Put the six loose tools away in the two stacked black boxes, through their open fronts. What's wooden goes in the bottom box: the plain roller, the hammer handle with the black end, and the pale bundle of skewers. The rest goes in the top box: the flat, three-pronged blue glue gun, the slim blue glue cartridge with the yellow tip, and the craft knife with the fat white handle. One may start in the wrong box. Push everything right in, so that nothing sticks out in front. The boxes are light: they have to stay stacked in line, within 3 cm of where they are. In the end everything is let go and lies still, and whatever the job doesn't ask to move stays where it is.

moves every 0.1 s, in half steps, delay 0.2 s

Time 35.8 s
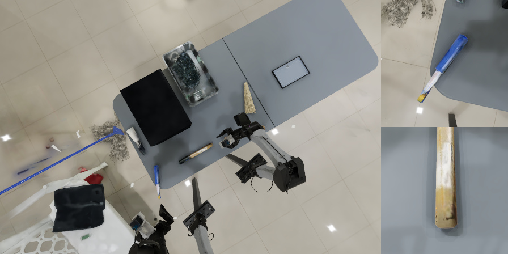C587 R548720239434566464451499587064 L461663165468588535574501567095

hold
hold
hold
R476512514508504507500
R450524526514506515500
R431544515512506519500
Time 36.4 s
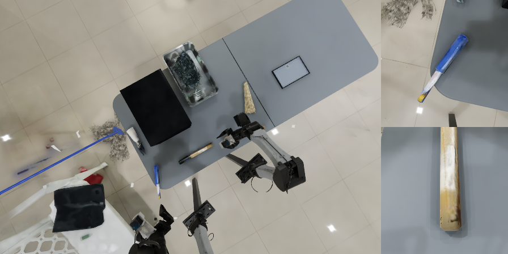C587 R548720239434565463451501587064 L461663165468588535574501567095

R421560493506504517500
R427568474497502512500
R435564472495502509500
R450554478496504507500
R460546481496504507500
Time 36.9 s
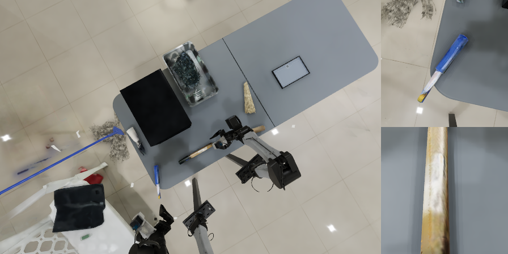C587 R537730237430562463451497587064 L461663165468588535574501567095

R472534484497502505500
R481528484496502502500
R489518487
R494510490
R498510492500500500460
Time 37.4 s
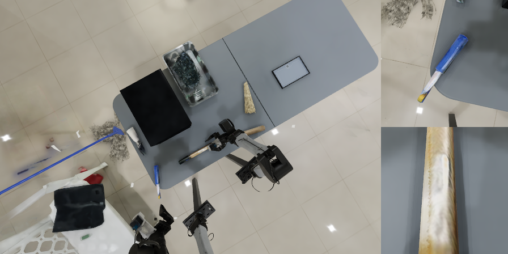C587 R532738233430559461452501588064 L461663165468588535574501567095

R500510493501500498460
R500512493501500498460
R500510493501500498475
R501510494501500498477
R503510495502500497477
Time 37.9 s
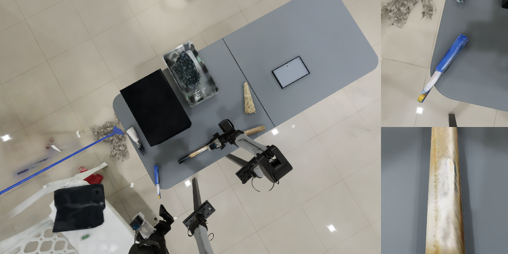C587 R531738232429558461452501588024 L461663165468588535574501567095

R503510495502500497477
R501488503504508493490
R498466511505518491490
R493450500507532488490
R485438494512542488490
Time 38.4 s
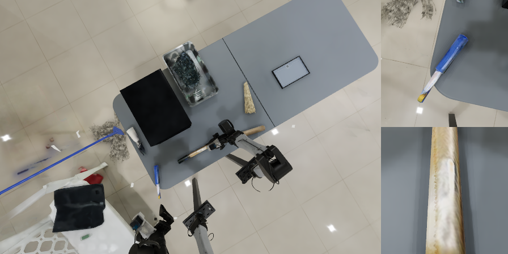C587 R531737232428558461454501589024 L461663165468588535574501567095

R480444483512552488490
R477450484509558489490
R477462489509568489490
R477466491509574489490
R478470490511580490490
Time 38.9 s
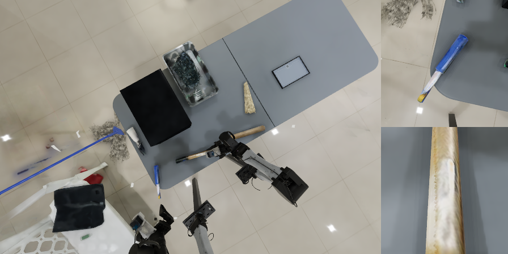C587 R530730221430569480475502597024 L461663165468588535574501567095

R481472489511584490490
R482476487509588492490
R487476486507590495490
R487476486506590497490
R486472487507590500490
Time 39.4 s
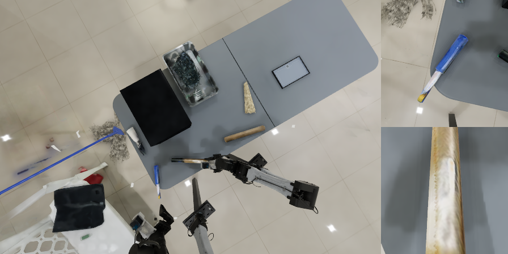C587 R525727208433574502503500600024 L461663165468588535574501567095

R482470494509592508490
R480468495510592515490
R485474503515592522490
R483476506517590526490
R477482516523586527490
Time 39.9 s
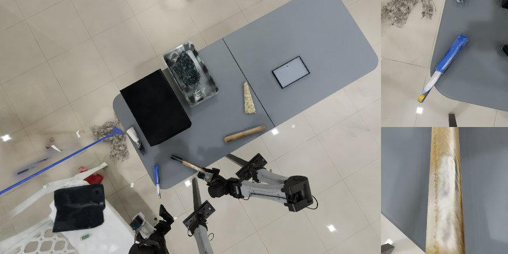C587 R521727194443576531544496590024 L461663165468588535574501567095

R468482523525584528490
R456482528525578528490
R450480526527572529490
R445478523522558529490
R443478518521544528490
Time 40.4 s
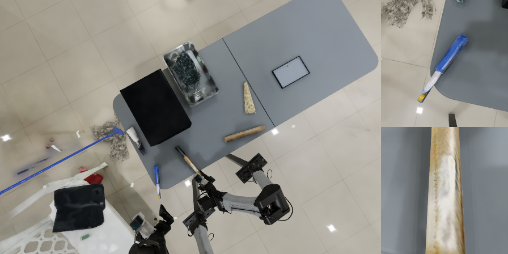C587 R515732192458571557575492565024 L461663165468588535574501567095

R463468520518528524490
R480462523518518517490
R490458524518510513490
R490456522518506513490
R485456521518506513490
